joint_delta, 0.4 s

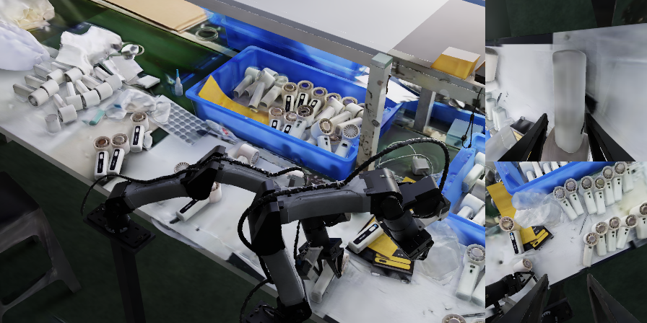R joints -47 73 79 -69 -11 -20, 220 -477 254, 45 -20 -87, -41 -91 0, 57. L joints -65 154 139 -51 18 108, 214 -281 27, -11 -49 -86, -9 87 -48, 54. Camera -778 -762 1313, 61 47 -64, 61 -79 0

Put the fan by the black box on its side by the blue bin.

R500500500500500500501 L500496489506500500470
